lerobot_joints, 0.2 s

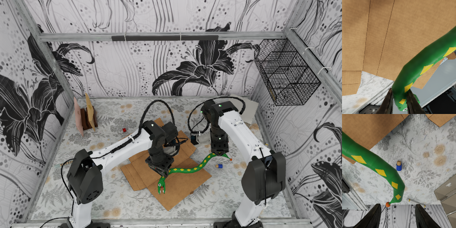R joints 17 100 93 -89 9 -67, 287 -248 169, -5 -19 -98, 100 -9 -3, 48. L joints -48 113 101 -80 24 -12, 192 -10 135, -31 -20 -93, -52 -78 34, 20. Camera -117 -38 910, 63 0 -78, -1 -100 0
{"right_j1.pos": 16.9, "right_j2.pos": 100.5, "right_j3.pos": 93.0, "right_j4.pos": -88.6, "right_j5.pos": 9.2, "right_j6.pos": -67.1, "right_grip.pos": 52, "left_j1.pos": -48.2, "left_j2.pos": 113.1, "left_j3.pos": 100.9, "left_j4.pos": -80.3, "left_j5.pos": 23.5, "left_j6.pos": -12.2, "left_grip.pos": 21}

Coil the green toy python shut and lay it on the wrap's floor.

{"right_j1.pos": 15.9, "right_j2.pos": 97.8, "right_j3.pos": 87.1, "right_j4.pos": -83.7, "right_j5.pos": 9.2, "right_j6.pos": -65.5, "right_grip.pos": 52, "left_j1.pos": -48.2, "left_j2.pos": 113.1, "left_j3.pos": 100.9, "left_j4.pos": -80.2, "left_j5.pos": 23.5, "left_j6.pos": -12.2, "left_grip.pos": 0}
